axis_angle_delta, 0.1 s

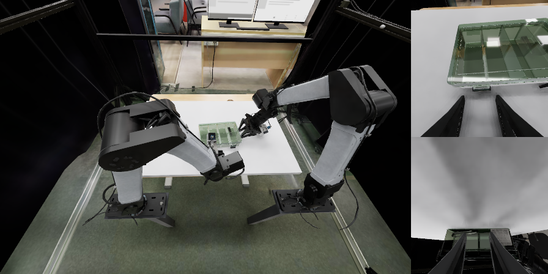R 323 -127 27, -4 53 -85, -100 -7 0, 40. L 217 39 16, 79 5 -61, 4 -100 -3, 54. Camera -109 81 571, 60 -4 -80, -3 -100 2

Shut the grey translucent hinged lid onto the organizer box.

right position: 0.2 0.0 -0.3; rotation: -0.59 -0.69 0.43 0.3; gripper: 2.9
left position: 0.5 0.6 1.0; rotation: -0.04 -0.89 0.45 3.3; gripper: 5.4
